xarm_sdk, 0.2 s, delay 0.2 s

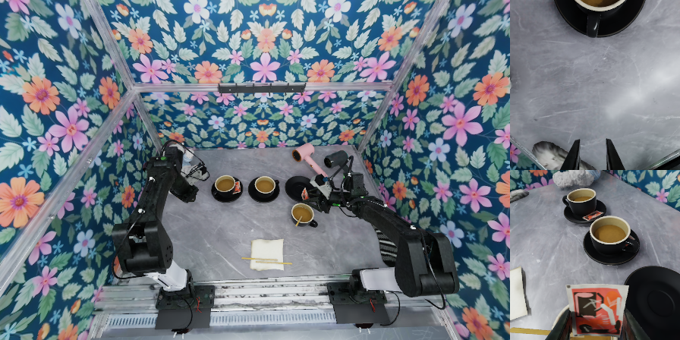R 320 -162 156, 40 78 -48, 88 -48 -5, 44. L 317 308 173, 16 -12 -98, -61 -79 0, 21. Camera -126 67 876, 64 -2 -77, -2 -100 0
right.set_servo_cartesian([319.8, -162.4, 155.8, -173.6, -61.1, 55.9])
right.set_gripper_position(393)
left.set_servo_cartesian([317.0, 308.1, 173.2, 179.8, -11.5, -37.5])
left.set_gripper_position(185)

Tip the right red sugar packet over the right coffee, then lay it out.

right.set_servo_cartesian([310.3, -156.8, 169.6, -180.0, -70.6, 62.2])
right.set_gripper_position(350)
left.set_servo_cartesian([317.2, 307.9, 173.5, 179.8, -11.5, -37.5])
left.set_gripper_position(194)
